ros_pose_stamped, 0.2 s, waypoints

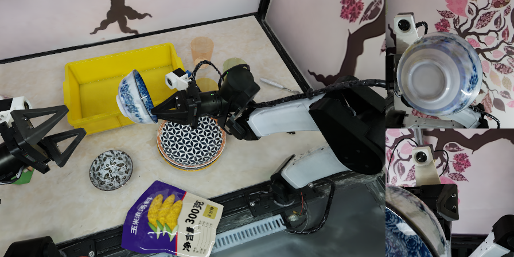R 212 -28 237, 3 99 10, -6 10 -99, 4. L 182 137 310, 37 -93 1, -3 0 100, 75. Camera -112 -12 711, 48 -15 -87, -29 -96 0
right_pose: {position: {x: 0.2117, y: -0.0278, z: 0.2369}, orientation: {x: -0.670, y: 0.032, z: 0.012, w: 0.742}}
right_gripper: {position: 0.0041}
left_pose: {position: {x: 0.1818, y: 0.1366, z: 0.3102}, orientation: {x: 0.693, y: 0.122, z: 0.142, w: 0.696}}
left_gripper: {position: 0.0753}

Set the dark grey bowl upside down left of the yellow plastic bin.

right_pose: {position: {x: 0.2117, y: -0.0278, z: 0.2498}, orientation: {x: -0.658, y: 0.013, z: -0.005, w: 0.753}}
right_gripper: {position: 0.0002}
left_pose: {position: {x: 0.1838, y: 0.1358, z: 0.3071}, orientation: {x: 0.693, y: 0.120, z: 0.139, w: 0.697}}
left_gripper: {position: 0.0764}
